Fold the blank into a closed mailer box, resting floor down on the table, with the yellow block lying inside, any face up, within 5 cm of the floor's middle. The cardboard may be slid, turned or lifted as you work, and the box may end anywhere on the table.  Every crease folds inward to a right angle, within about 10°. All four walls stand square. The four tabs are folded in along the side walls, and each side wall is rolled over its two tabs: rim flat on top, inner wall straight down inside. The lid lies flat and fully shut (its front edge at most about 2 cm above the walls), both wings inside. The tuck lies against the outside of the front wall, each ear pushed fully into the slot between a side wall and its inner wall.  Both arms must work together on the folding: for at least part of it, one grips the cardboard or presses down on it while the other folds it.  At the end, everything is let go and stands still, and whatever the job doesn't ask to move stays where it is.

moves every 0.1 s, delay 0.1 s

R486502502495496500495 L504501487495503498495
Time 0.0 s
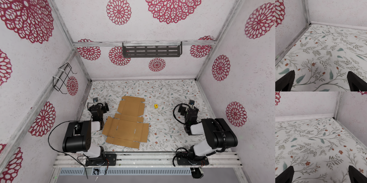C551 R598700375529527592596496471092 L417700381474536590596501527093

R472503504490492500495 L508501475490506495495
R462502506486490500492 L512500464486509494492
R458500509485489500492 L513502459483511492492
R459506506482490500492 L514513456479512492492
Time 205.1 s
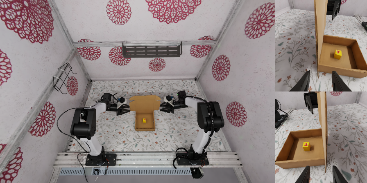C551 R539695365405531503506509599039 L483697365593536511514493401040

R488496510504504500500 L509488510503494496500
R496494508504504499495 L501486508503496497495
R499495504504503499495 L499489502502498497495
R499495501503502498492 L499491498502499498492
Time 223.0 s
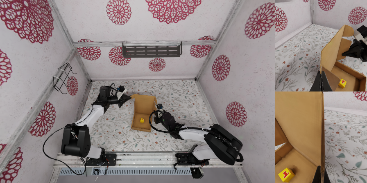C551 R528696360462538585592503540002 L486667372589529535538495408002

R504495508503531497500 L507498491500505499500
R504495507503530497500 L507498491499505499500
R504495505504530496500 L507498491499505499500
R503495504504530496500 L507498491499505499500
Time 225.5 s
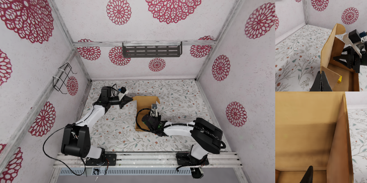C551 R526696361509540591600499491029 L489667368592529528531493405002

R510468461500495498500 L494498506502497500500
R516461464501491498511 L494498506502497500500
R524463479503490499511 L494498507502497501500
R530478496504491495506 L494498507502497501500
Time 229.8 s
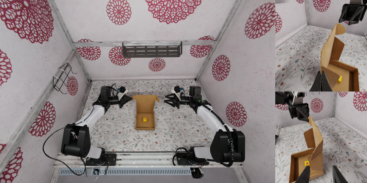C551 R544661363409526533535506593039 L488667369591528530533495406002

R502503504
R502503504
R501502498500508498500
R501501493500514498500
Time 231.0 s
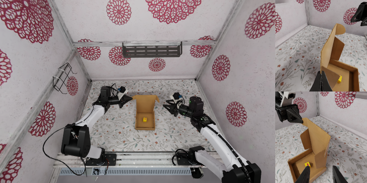C551 R541658352426529560564502577039 L488667369591528530533495406002

R509505493497528499500
R510507493496529499500
R508518497497529500500
R506528502498529500500
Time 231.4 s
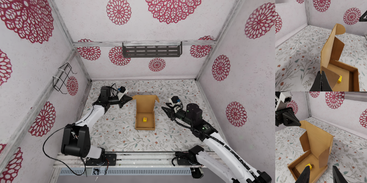C551 R539656346437529572576501565039 L488667369591528530533495406002

R505535506500530500500
R503529508503530501500
R502521509507530503500
R502515509509530505500
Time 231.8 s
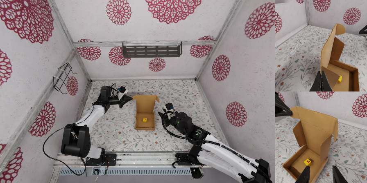C551 R535669343453535581586499551039 L488667369591528530533495406002

R502513507510530507500
R501511506510530508500
R501511504510529508500
R501510502510529509500
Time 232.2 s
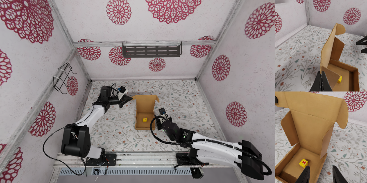C551 R530679343471534589594492533039 L488667369591528530533495406002

R501511501511528509500
R500510500511528510500
R497506499511527511500
R495504498512526512500
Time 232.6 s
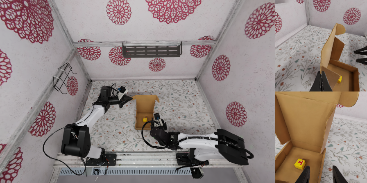C551 R527689342491531595599489513039 L488667369591528530533495406002

R500501505510524509500
R506500512509522506500
R509496516508519504500
R510495516507517502500
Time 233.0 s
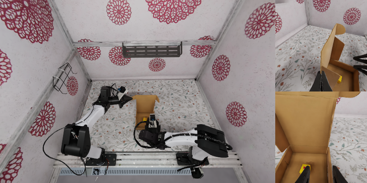C551 R521692344506527596600496495039 L488667369591528530533495406002

R510496513506514500500
R511496508506511499500
R511497506506509498500
R510497506506509498500
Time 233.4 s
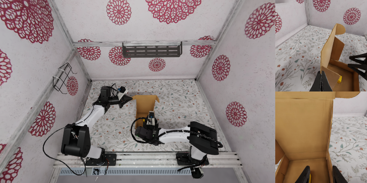C551 R521692348515526595599498485039 L488667369591528530533495406002

R507496508506509498500
R507495509506509498500
R508495508505509498500
R509495505505507497500
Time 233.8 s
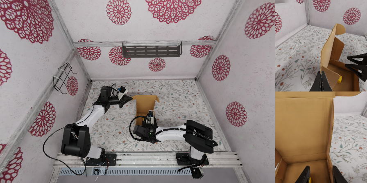C551 R521693350520526594598498480039 L488667369591528530533495406002

R509495502506506497500
R510496500506504497500
R509495500506504497500
R508495501506504497500
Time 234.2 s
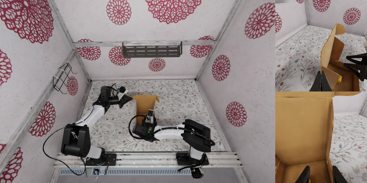C551 R521693351522527594597498477039 L488667369591528530533495406002

R508494501506504497500
R508494501506503497500
R508494501506503497500
R508494501506503497500
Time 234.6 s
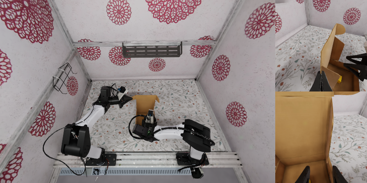C551 R521693351523527594597498477039 L488667369591528530533495406002

R508494501506503497500
R508494501506503497500
R508494501506503497500
R508494501506503497500
R509494501506504497500
R510496502506505497500
R510498502505504498500
R509500502504504498500
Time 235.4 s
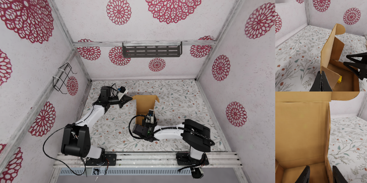C551 R522692352525524594597498475039 L488667369591528530533495406002

R508500502504504498500
R508501501504504498500
R508502505503503498500
R509501510503503498500
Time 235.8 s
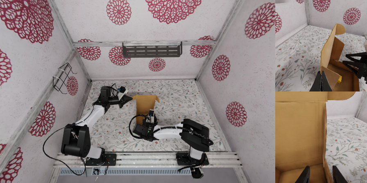C551 R523692352527522594596498473039 L488667369591528530533495406002

R509501513503502499500
R508502514
R504501512
R501499511
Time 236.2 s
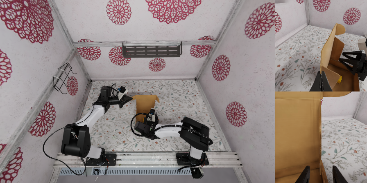C551 R526694356530520593595497470039 L488667369591528530533495406002

R500499510
R501501509
R501502507
R500503504
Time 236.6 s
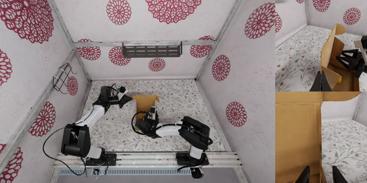C551 R527693360530519593595498469039 L488667369591528530533495406002

R499503501
R499504499499499500495
R500504499499499500495
R500504499499499500492
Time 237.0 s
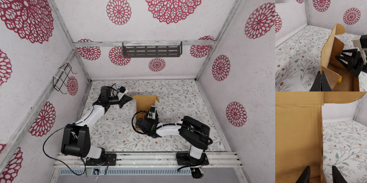C551 R527693361530518594595498470037 L488667369591528530533495406002

R500504499499499500492
R500504499499499500492
R500504499499499500492
R500504499499499500492
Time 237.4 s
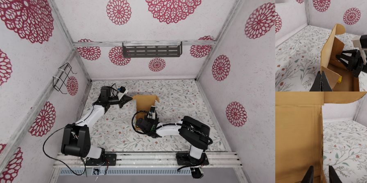C551 R527693361530518594595498470025 L488667369591528530533495406002

R500504499499499500492
R500503499499499500492
R499502499499500500492
R499501500500500501493
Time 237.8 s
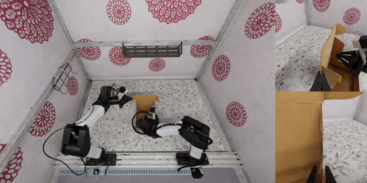C551 R527694360529519594596497470014 L488667369591528530533495406002

R500501500500500500495
R499500500500500501495
R499500500500500501495
hold
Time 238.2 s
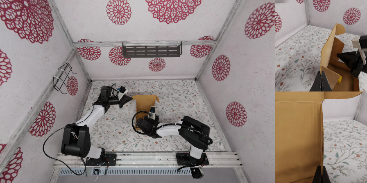C551 R527694360529519594596498471002 L488667369591528530533495406002

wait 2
R500500499500500499506
R501500499500497499500
R502500499500494499500
R503500499500492499500
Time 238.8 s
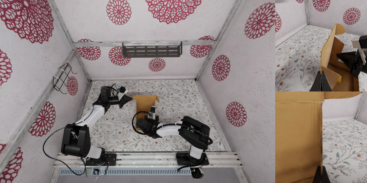C551 R527694360528519594596499472002 L488667369591528530532494406002

R503499499499490499500 L500498501
R502498500499489499500 L500498501
R502498501499489499500 L500498501
R502498502499490499500 L499498501
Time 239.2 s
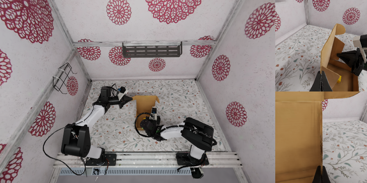C551 R528694360520519596598499480002 L488667368591528529532494406002

R502498502499491499500 L499498501
R501499502499494499500 L499498501
R500499501500496499500 L499498501
L499498501
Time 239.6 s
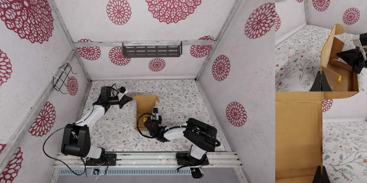C551 R528694360513519597599499487002 L488667368591528529532494405002

L499498501
L499498501
L500498501
L500498501
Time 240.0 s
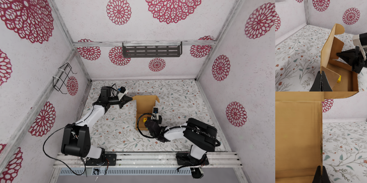C551 R528694360512519597599499488002 L488667368591528529532494405002

L500498501
L500498501
L500498501
L500498501
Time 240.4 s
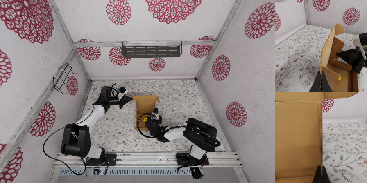C551 R528694360511519597599499489002 L488667368591528529532494406002

hold
L500498501
hold
hold
hold
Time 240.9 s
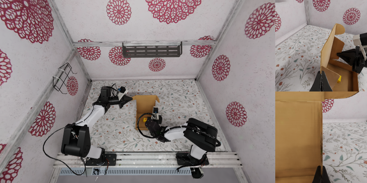C551 R528694360511519598599499489002 L488667369591528530532494406002

hold
L500499499500493501500
L501499497500486501500
L501499496500479501500
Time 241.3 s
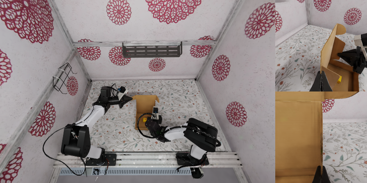C551 R528694360510519598599499490002 L488667369590528532535494407002

R502499500 L501498497500477501500
R502499500 L502498501500475501500
L501499503500475501500
L501500504500474501500
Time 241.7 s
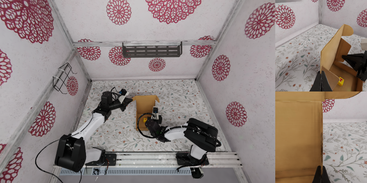C551 R528694360511519598599498490002 L489667366581530551554495416002

L500500503500474500500
L500501503500474500500
L499501503500473500500
L499500503501473501500
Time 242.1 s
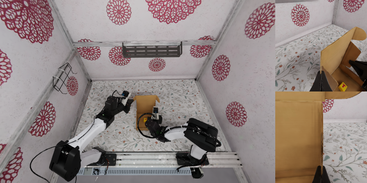C551 R529694360511519597599498489002 L490667366566532568573497431002

L499501503501473501500
L498501503501473501500
L497501502501474501500
L497501503500473501500
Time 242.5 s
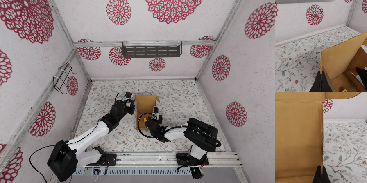C551 R529694360512519597599498488002 L492667365547532582587499451002

L497500504500473501500
L498499505500472501500
L498499505500472501500
L497499504500476501500
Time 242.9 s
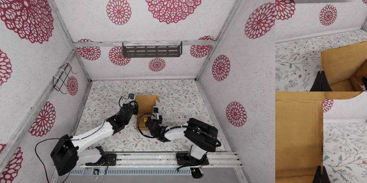C551 R529694360512519597599498488002 L493667365526532591596500472002

L496499503500480501500
L496499502500487501500
L495498502500491501500
L495498502501494501500
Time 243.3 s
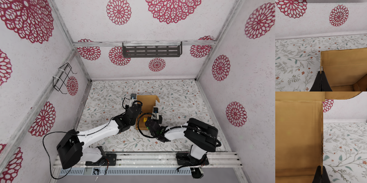C551 R529694360511519597599497489002 L493667365512532594599500487002

L496498502501495501500
L496498502501495501500
L497498502501496501500
L497499502501496501500
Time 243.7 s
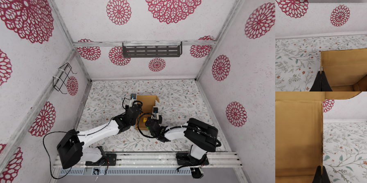C551 R528694360511519597599498489002 L493667365511532594599500488002

L497498502501496501500
L497499502501496501500
L497498502501496501500
L497498502501496501500
L497499502501496501500
L497498502501496501500
L497498502501496501500
L497498502501496501500
L497498502501494501500
L498498502501492501500
L498498502500491502500
L498498502500491501500
L497499502500493501500
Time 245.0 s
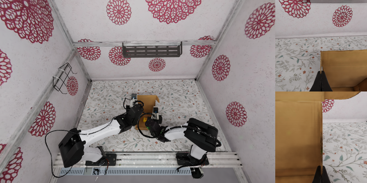C551 R529694360511519597599498489002 L493667365507532595600501493002

L496499501500494501500
L496499501500496501500
L496499501501496501500
L496499502501496501500
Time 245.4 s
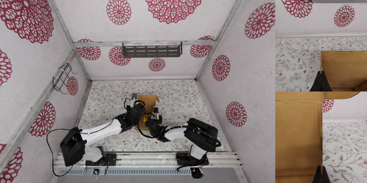C551 R529694360511519597599498489002 L494667365504532595600501495002

L496499502501496501500
L496499502501496501500
L496499502501496501500
L496499502501496501500
L496499502501497501500
L497499501
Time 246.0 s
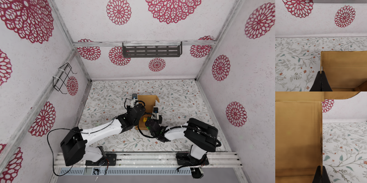C551 R529694360511519597599498489002 L494667365503532595600501496002

L498499500
L498499500
L498499500
L498499500
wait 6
R501501500500500500538 L499499500500499501534
